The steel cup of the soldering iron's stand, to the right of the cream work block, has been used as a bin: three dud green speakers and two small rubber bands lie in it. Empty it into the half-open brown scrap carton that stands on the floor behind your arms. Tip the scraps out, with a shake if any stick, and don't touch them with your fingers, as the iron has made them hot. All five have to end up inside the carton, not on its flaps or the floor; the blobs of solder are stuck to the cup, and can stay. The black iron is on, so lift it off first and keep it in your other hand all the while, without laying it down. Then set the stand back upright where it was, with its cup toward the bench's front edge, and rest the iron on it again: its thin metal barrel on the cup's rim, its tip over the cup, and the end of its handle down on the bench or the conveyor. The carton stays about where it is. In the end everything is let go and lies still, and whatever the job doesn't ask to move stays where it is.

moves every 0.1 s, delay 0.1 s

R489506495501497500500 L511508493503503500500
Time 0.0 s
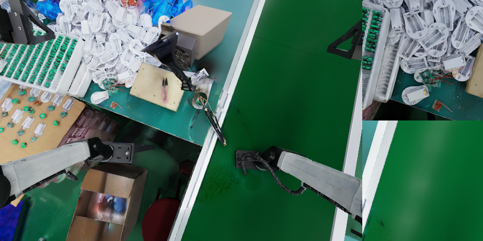C580 R593566301504590544600499493094 L414564311503588547600500494094

R478513490501494500500 L522515486505507499500
R469516485503492500500 L531518480508510499500
R475506488506494499500 L526504486512508499500
R477503489507495499491 L526501490514507499500
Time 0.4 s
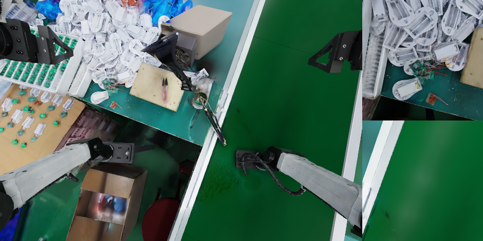C580 R586573297499591540600500501094 L420573305506589545599500486094

R476506491507495500491 L528505492514508498500
R471512489506494500495 L532513488513509497500
R478508492506496499500 L524507492512506498500
R479506492507497499495 L523504493513505497494
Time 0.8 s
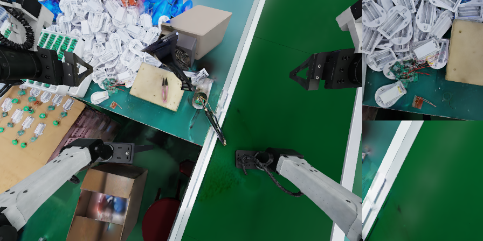C580 R576577292494590542599501511086 L430579299514585551597499475094

R478507492507497499495 L525505493513505497494
R473512489506495500500 L529511489513507497500
R481507493506498500500 L522505492512504497500
R482507494507499500495 L521504494512503496500
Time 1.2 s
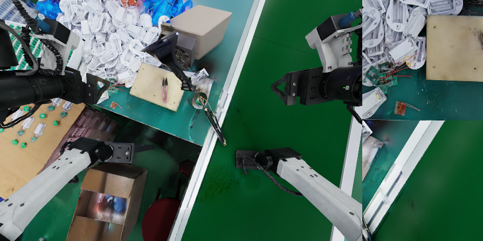C580 R567582287490590543598501521082 L440585293522581554593499463089

R479508494507498500495 L523505494513503495500
R473512490507496500500 L529511490513505495500
R481507494507499501500 L521505494512502495500
R481506496507500501495 L521503496512501494500
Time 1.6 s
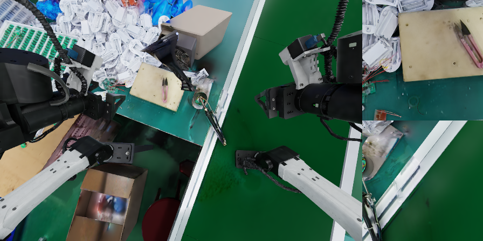C580 R558587282486589544595500531078 L449591287531577556588500452089

R479507496507500502495 L522503496513500493500
R472511493507497502500 L529509491513503493500
R480507496507500502500 L522503496511500492500
R480506497507500503495 L521501499512499491494
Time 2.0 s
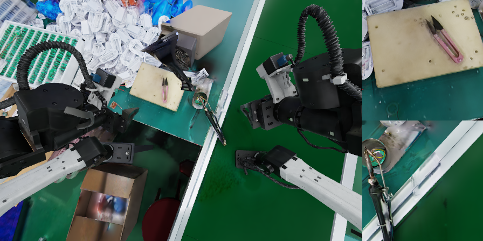C580 R549592278482588543592499539073 L457598281538573557582502442089

R478506497508500503495 L523501499512499489494
R472510493508497503500 L531506492512503489500
R478506497507500503500 L525501495510501489500
R478506498507501504495 L526498497510499488500
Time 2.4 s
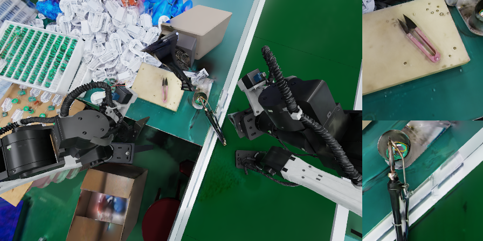C580 R541597273479587543589499546069 L465604276546568557576503435084

R475508498507500504495 L528499496510500487500
R470512494506497504500 L532505491510503487500
R475508497506499504500 L527504494508501489500
R485501504506502504500 L525499497508500488500
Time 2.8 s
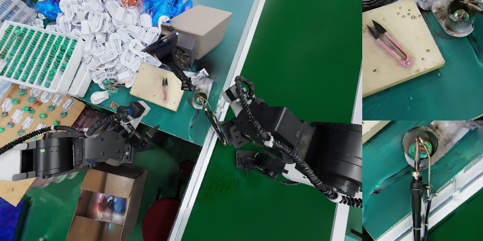C580 R533602269474586544585499552065 L473610271554562557571504430084

R493497508506504504500 L525494499507499487500
R498494508505504503500 L523495498506500488500
R499495507504504502500 L520494498505500489500
R500495506504503502500 L517492499505499490500
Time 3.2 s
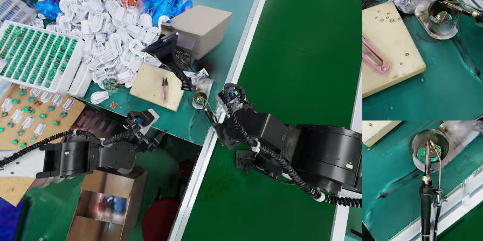C580 R530603269473585545585499553065 L478614268559557557568504427084

R500495506504503502500 L515492499504499490500
R500496505504502501500 L513492500504499491500
R501497503503502501500 L511493500503499492500
R501498501 L511493500504499493500
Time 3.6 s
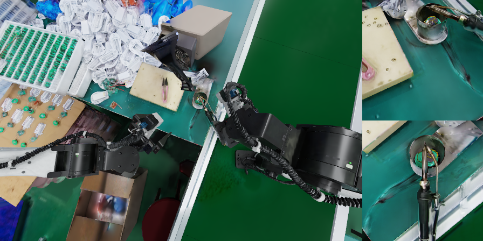C580 R530602270473584548586499551065 L482615266563554557566502425084

L511494500504499493500
L509494501503499494500
L506492502503498494500
L505489503503498494500
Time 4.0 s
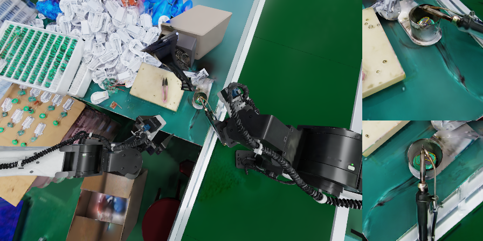C580 R530602271473583549587499550065 L484616265564552556565502424084

L503490503503498495500
L502491503502498496500
L501492503502498496500
L501494503502498497500
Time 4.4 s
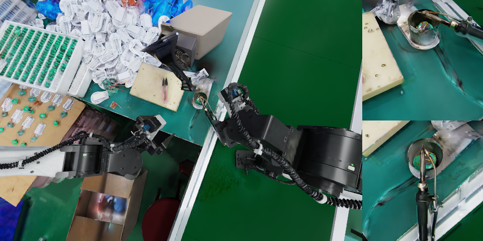C580 R530602271473583549587499550065 L485615266565550557565501424084

L501496502
L501497501
hold
hold
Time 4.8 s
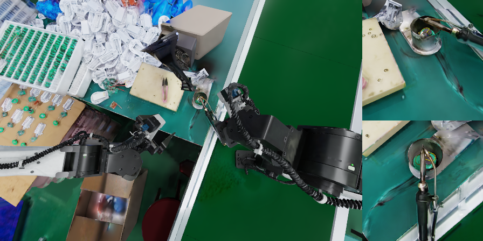C580 R530602271473583549587499550065 L485614266565548559567500425084

hold
hold
R501516499496499498500
R503531498493500496500
R503543496490499495500
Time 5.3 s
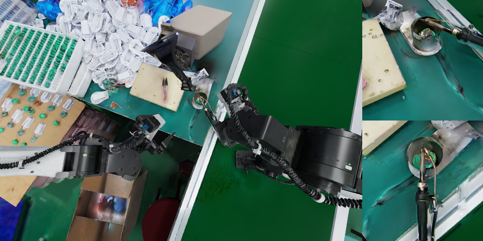C580 R531604270474584548587498550065 L485614266565548559567500426084

R500532497491499497500
R496532498493498499500
R494533499494498500500
R495543499494498499500
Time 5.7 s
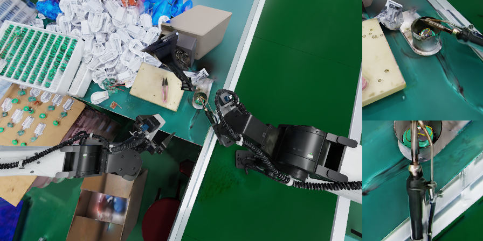C580 R533616269479588543587497549065 L485614266565548559567500426084

R495531499495498499500
R492529501497497502500
R490530502499498504500
R493531501499498502500
